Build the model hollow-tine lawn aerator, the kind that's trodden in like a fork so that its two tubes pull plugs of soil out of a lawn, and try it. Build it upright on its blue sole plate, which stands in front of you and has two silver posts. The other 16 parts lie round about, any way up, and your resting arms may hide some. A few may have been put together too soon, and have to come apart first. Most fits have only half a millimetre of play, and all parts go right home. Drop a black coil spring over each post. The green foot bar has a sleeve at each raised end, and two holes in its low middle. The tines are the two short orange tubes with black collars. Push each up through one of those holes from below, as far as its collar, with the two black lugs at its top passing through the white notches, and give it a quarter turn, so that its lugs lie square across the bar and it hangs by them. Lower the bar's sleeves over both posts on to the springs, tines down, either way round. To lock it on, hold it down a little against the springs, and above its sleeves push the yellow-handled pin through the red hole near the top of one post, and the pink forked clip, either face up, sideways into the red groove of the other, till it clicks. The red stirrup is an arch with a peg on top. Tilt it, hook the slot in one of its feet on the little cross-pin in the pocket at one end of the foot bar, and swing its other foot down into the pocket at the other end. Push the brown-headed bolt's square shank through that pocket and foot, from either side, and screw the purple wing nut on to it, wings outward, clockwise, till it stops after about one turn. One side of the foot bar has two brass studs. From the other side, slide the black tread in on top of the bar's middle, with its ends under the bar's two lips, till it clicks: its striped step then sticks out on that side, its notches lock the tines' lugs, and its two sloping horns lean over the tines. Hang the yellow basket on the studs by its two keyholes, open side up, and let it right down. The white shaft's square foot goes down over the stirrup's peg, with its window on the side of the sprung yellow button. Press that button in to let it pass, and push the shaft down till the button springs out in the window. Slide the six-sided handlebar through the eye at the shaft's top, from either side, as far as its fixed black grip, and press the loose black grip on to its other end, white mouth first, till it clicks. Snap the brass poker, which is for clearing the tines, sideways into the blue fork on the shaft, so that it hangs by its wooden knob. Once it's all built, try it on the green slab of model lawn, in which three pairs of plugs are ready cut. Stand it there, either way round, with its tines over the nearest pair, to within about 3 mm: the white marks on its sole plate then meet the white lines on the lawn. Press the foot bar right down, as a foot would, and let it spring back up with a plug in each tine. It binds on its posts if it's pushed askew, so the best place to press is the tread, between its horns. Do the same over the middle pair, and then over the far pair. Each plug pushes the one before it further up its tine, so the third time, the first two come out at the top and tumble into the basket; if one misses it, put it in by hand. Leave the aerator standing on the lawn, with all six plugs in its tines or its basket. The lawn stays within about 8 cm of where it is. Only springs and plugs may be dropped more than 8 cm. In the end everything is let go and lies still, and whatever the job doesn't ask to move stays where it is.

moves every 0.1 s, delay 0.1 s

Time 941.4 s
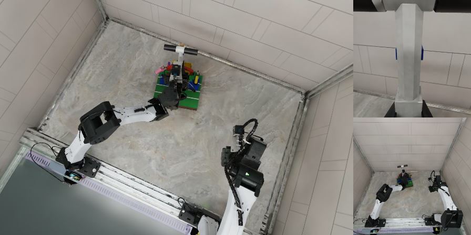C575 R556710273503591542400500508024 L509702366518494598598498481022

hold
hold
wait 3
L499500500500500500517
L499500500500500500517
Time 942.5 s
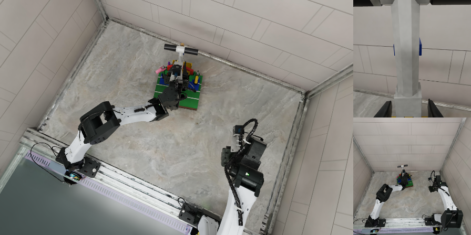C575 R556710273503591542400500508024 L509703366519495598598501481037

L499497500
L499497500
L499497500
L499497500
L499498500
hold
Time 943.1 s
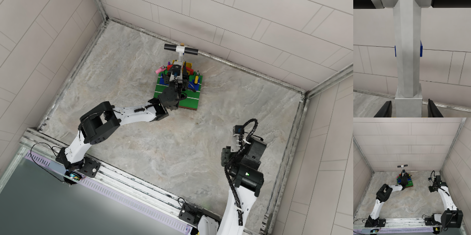C575 R556710273503591542400500508024 L508703366519495598598501481037

hold
hold
L500500488500503501500
L500501477499505503500
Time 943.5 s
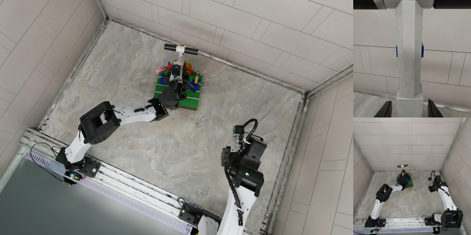C575 R556710273503591542400500508024 L508703366519494598598500481037

L502500469498510504494
L508496467497514505494
L507495475497516504481
L506496485497516504484
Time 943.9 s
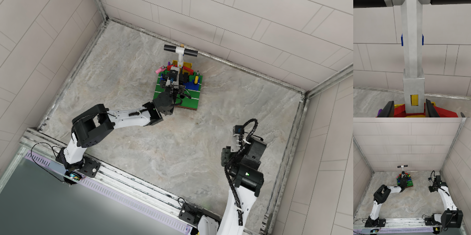C575 R556710273503591542400500508024 L506702359526497597597504474029

L505504489495517507475
L504511490493518509482
L499514493491517511495
L496513494490517512500
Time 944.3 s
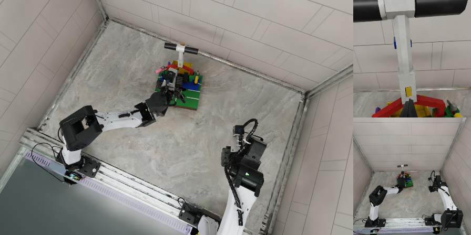C575 R556710273503591542400500508024 L505700355540502592591506460000

L492515490487518513500
L490520486485520514500
L481526479481522515500
L475531473477524515500
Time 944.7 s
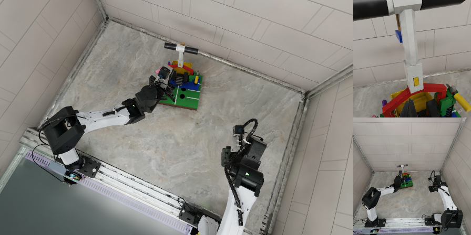C575 R556710273503591542400500508024 L500700354552515584584509446000

L467529470477521513500
L463524469478519510500
L470519474483513507500
L477515480487509505500
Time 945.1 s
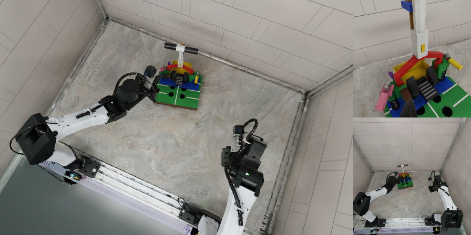C575 R556710273503591542400500508024 L487702348563533570573505432000

L490515486491506504500
L497516490493504504500
L501515494495503503500
L501512496496502503500
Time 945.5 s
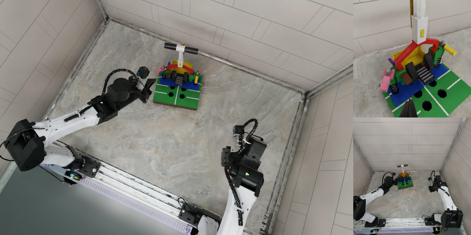C575 R556710273503591542400500508024 L482703344566538565570501428000

L501510497497502502500
L501510497497501502500
L501508498498501502500
L501507499
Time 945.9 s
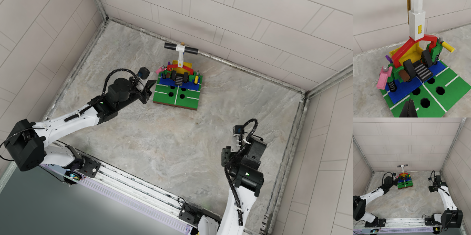C575 R556710273503591542400500508024 L482704344566540563569501427000

L501506500
L501505500
L501504500
L501504501
L501504501
L501503501
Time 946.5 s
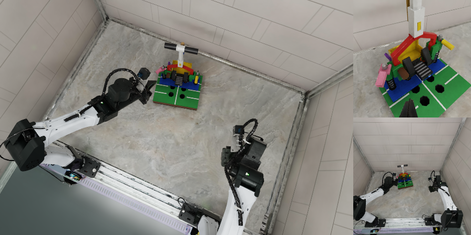C575 R556710273503591542400500508024 L482705343566541562568500427000

hold
hold
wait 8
L502487514507491497514
L504476528514482495507
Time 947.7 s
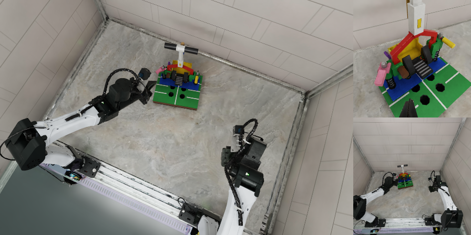C575 R556710273503591542400500508024 L482706344566542562569501427001

L517471535518476493509
L528465535520474490500
L533465528519475488512
L528468522517475487508
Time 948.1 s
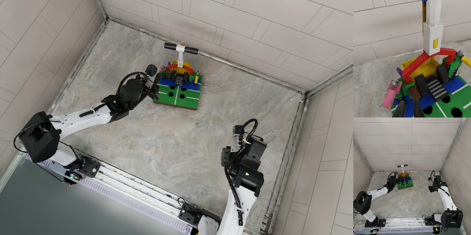C575 R556710273503591542400500508024 L489705352554532578580509441012

L521474516515476486511
L517478511513477486507
L513482506511479486509
L511485502509480486506
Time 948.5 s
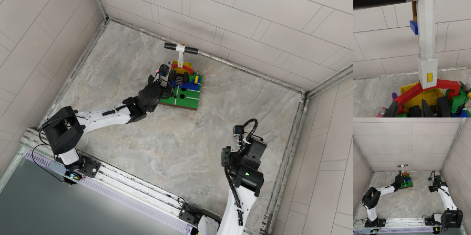C575 R556710273503591542400500508024 L499702356540517590590510458025

L509487498508482486508
L509491496507482487505
L510497493505487489506
L513501492504491492500
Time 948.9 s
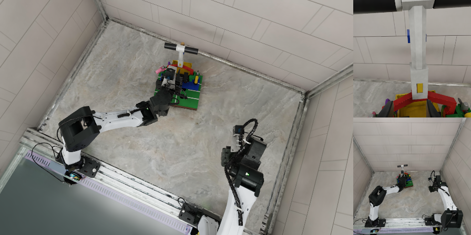C575 R556710273503591542400500508024 L504702356527507596596505473034

L507499494502494494500
L504495496502496495500
L501493498501497495500
L501493498501498496500
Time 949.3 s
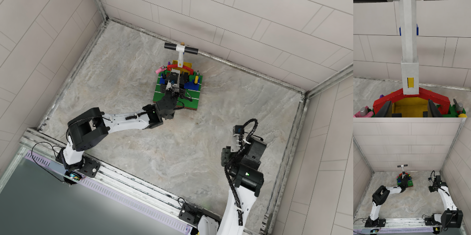C575 R556710273503591542400500508024 L506703355522505597597502478037

L502494498501499496500
L502495498501499497500
L503496498
L502498498
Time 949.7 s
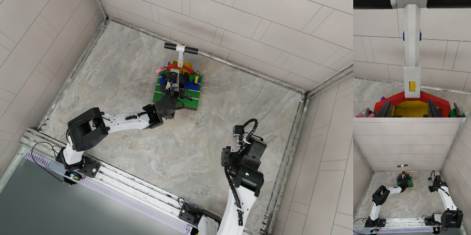C575 R556710273503591542400500508024 L506702355521503598598500479037

L502501498
L500502500
L500502500
hold
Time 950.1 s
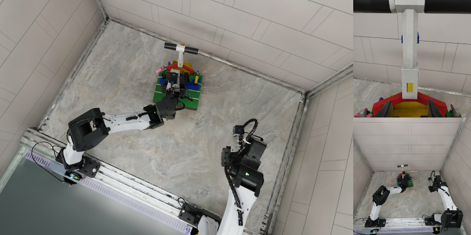C575 R556710273503591542400500508024 L506701354521503598598499479037

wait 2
L502504508498502501500
L505507516496503502500
L506506523496503502500
L504505528496503503500
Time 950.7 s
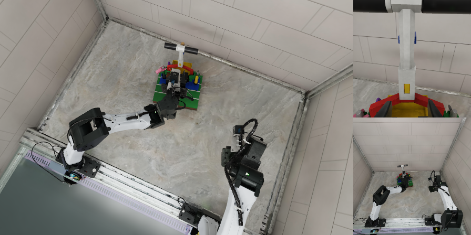C575 R556710273503591542400500508024 L508701355522503598598498478037

L501505527497501503500
L501505522497501502500
L502505517498501502500
L502505514
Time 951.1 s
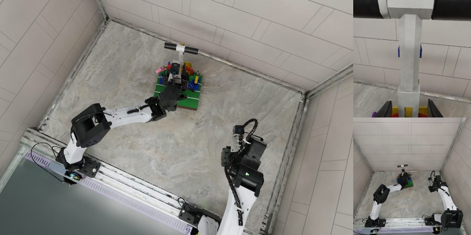C575 R556710273503591542400500508024 L508701363522505598598497479037

L500505511
L498504509
L498503506
L499503505
